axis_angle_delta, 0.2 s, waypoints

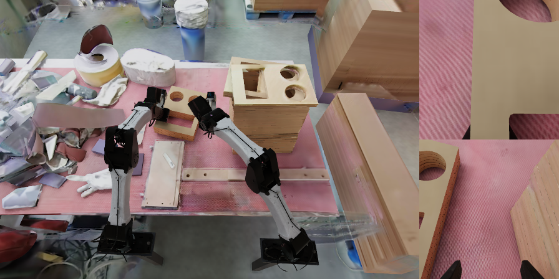R 505 -5 130, 69 -14 -71, -7 -99 13, 56. L 597 258 24, 55 -4 -83, -17 -98 -7, 24. Camera -137 -6 954, 54 2 -84, 5 -100 1

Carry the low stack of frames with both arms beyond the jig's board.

right position: 0.0 0.4 0.1; rotation: 0.99 0.14 0.00 1.5; gripper: 5.5
left position: 0.1 4.4 1.2; rotation: 0.01 -0.13 0.99 7.3; gripper: 0.0
